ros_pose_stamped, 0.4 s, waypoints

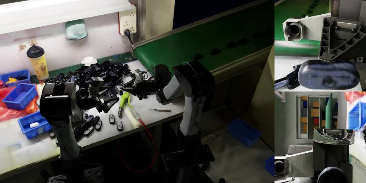R 288 -15 189, 19 98 0, 1 0 -100, 1. L 284 29 164, 27 -96 -1, -96 -27 1, 83. Camera -576 127 935, 73 -18 -66, -24 -97 0
right_pose: {position: {x: 0.2883, y: -0.0149, z: 0.1887}, orientation: {x: -0.704, y: 0.065, z: -0.070, w: 0.704}}
right_gripper: {position: 0.0012}
left_pose: {position: {x: 0.2839, y: 0.0291, z: 0.1643}, orientation: {x: 0.570, y: -0.426, z: 0.558, w: 0.427}}
left_gripper: {position: 0.0827}

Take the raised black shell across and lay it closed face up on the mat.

right_pose: {position: {x: 0.2859, y: -0.0115, z: 0.1811}, orientation: {x: -0.706, y: 0.065, z: -0.058, w: 0.703}}
right_gripper: {position: 0.0000}
left_pose: {position: {x: 0.2864, y: 0.0135, z: 0.1668}, orientation: {x: 0.573, y: -0.415, z: 0.568, w: 0.420}}
left_gripper: {position: 0.0835}
